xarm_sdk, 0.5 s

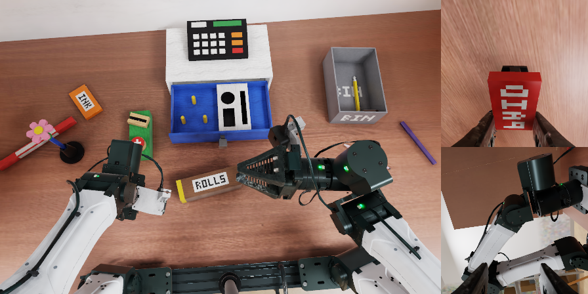R 193 -19 289, 9 100 -1, -16 1 -99, 37. L 207 249 55, 14 18 -98, -97 24 -9, 25. Camera 72 30 786, 32 -2 -95, -7 -100 0
right.set_servo_cartesian([192.6, -19.2, 289.0, -90.5, 9.4, -5.5])
right.set_gripper_position(329)
left.set_servo_cartesian([206.5, 248.9, 55.3, -174.6, 11.6, -102.7])
left.set_gripper_position(220)

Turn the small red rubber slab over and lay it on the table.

right.set_servo_cartesian([192.7, -19.2, 288.9, -90.5, 9.4, -5.5])
right.set_gripper_position(334)
left.set_servo_cartesian([201.2, 264.5, 23.9, -179.2, 15.1, -104.0])
left.set_gripper_position(5)
